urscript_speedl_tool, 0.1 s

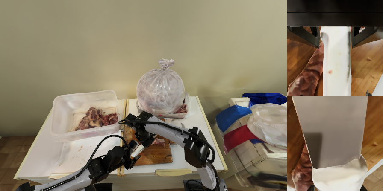R -17 765 319, 2 100 -1, 65 -3 -76, 41. L -73 771 269, 61 59 54, 66 0 -75, 62. Camera 886, -2 74 68, 100 3 0

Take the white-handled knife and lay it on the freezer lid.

speedl(in_tool([0.018, 0.014, 0.001, 0.01, 0.01, -0.04]), a=5) # right
rq_move(255) # right
speedl(in_tool([0.002, -0.014, -0.134, -0.07, -0.07, 0.05]), a=5) # left
rq_move(82) # left
